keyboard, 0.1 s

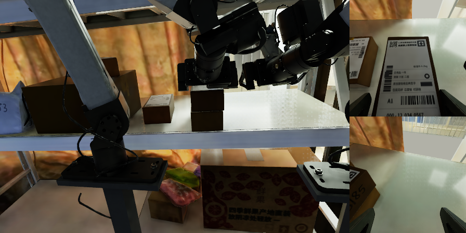R 225 125 571, -19 42 89, 98 1 21, 92. L 72 118 525, 5 57 82, 100 2 -7, 91. Camera 236, -3 35 94, 100 9 0

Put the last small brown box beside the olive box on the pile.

L> a2 r7
